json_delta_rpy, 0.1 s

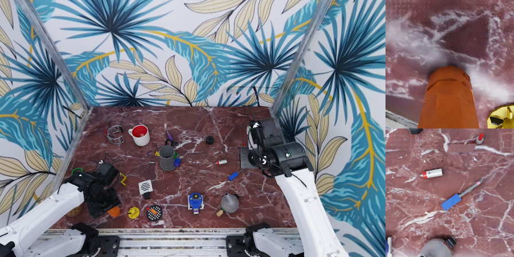R 233 -269 288, 50 0 -87, 1 -100 0, 39. L 127 254 69, 0 1 -100, 56 -83 -1, 55. Camera -109 -65 883, 62 -1 -78, 0 -100 1

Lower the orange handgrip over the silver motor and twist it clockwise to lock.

{"right": {"grip": 0.42}, "left": {"position": {"x": -0.5, "y": 0.3, "z": -1.0}}}
